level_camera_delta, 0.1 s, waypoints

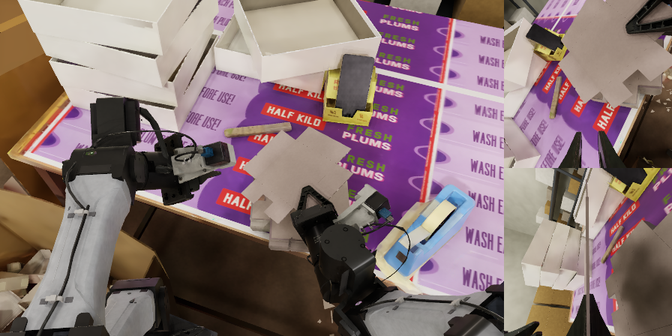R 98 607 389, -16 14 98, 40 92 -6, 1. L -67 570 413, 69 57 44, 19 44 -87, 17. Camera 764, 0 81 59, 100 0 0

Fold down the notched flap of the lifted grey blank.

R491486511505465485499 L517510491514522497490
